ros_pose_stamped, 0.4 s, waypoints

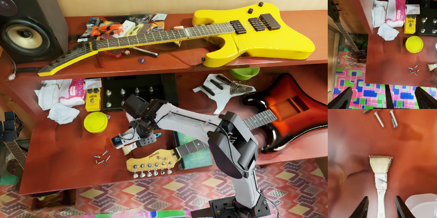R 298 29 53, -1 31 -95, 95 30 9, 42. L 282 363 317, 47 1 -88, 2 -100 -1, 95. Camera 14 16 794, 48 -14 -87, -17 -98 6
right_pose: {position: {x: 0.2981, y: 0.0293, z: 0.0526}, orientation: {x: -0.579, y: -0.801, z: -0.124, w: 0.095}}
right_gripper: {position: 0.0421}
left_pose: {position: {x: 0.2818, y: 0.3628, z: 0.3169}, orientation: {x: -0.971, y: -0.008, z: -0.241, w: 0.005}}
left_gripper: {position: 0.0946}

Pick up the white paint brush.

right_pose: {position: {x: 0.3008, y: 0.0355, z: 0.0201}, orientation: {x: -0.569, y: -0.805, z: -0.151, w: 0.076}}
right_gripper: {position: 0.0415}
